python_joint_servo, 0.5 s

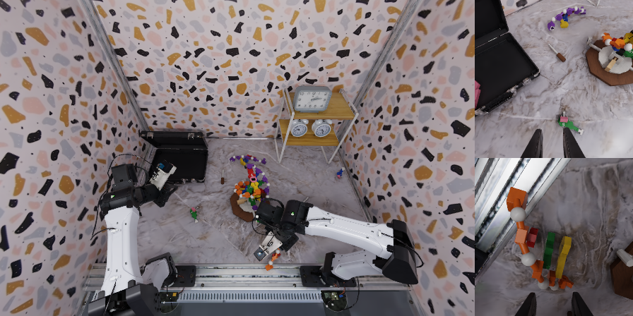R joints 65 79 63 -72 2 -66, 99 -102 125, 4 0 -100, 76 65 3, 29. L joints 20 58 60 -59 39 45, 255 288 239, 62 -45 -64, -60 -80 -1, 20. Camera -129 62 879, 64 -2 -77, 0 -100 2
right.servo_j([1.126, 1.372, 1.095, -1.264, 0.029, -1.145])
right.gripper.move(0.029)
left.servo_j([0.351, 1.019, 1.048, -1.025, 0.674, 0.791])
left.gripper.move(0.020)

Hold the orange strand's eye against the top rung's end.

right.servo_j([1.259, 1.389, 1.090, -1.331, 0.050, -1.365])
right.gripper.move(0.030)
left.gripper.move(0.021)
